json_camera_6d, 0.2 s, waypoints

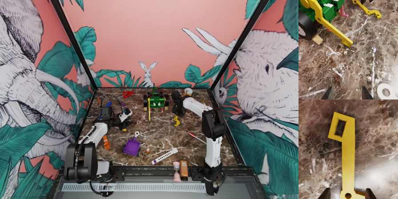R 235 118 985, 12 45 88, 82 46 -35, 42. L -132 149 851, 72 4 70, 49 68 -54, 35. Camera 880, 2 -63 -77
{"right": {"position": [0.235, 0.118, 0.985], "rotation": [0.560, -0.766, 0.316, 0.820, 0.457, -0.345], "gripper": 0.042}, "left": {"position": [-0.132, 0.149, 0.851], "rotation": [0.499, -0.729, -0.469, 0.486, 0.684, -0.545], "gripper": 0.035}}

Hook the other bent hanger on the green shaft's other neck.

{"right": {"position": [0.236, 0.128, 0.999], "rotation": [0.553, -0.773, 0.312, 0.825, 0.456, -0.334], "gripper": 0.043}, "left": {"position": [-0.132, 0.149, 0.851], "rotation": [0.499, -0.727, -0.471, 0.486, 0.685, -0.543], "gripper": 0.035}}
